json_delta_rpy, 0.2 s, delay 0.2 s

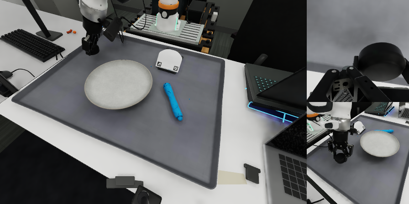R 523 -201 62, 12 -41 -90, 96 27 1, 68. Camera 900 303 421, -51 -22 -83, -42 91 2

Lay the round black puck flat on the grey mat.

{"arm": {"position": {"x": 1.7, "y": 2.9, "z": -10.4}, "rotation": {"roll": 0.2, "pitch": 0.0, "yaw": 0.6}, "grip": 0.31}}
